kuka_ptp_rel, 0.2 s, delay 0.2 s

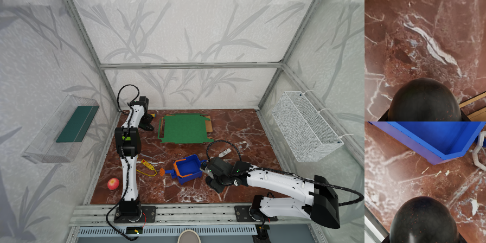R joints 58 68 43 -47 2 5, 132 -97 80, 18 25 -95, 80 -60 -1, 57. L joints -1 137 127 -67 -3 -68, 516 308 72, 20 6 -98, 91 -38 16, 59. Camera -133 63 882, 65 0 -76, -1 -100 -1

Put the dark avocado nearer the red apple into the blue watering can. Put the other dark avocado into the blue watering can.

R: PTP_REL {A1 0.33, A2 2.18, A3 6.33, A4 -5.27, A5 0.43, A6 2.17}
R: GRIP(52.8)
L: PTP_REL {A1 -1.16, A2 -5.43, A3 -6.43, A4 -0.16, A5 -0.67, A6 1.69}
L: GRIP(54.3)
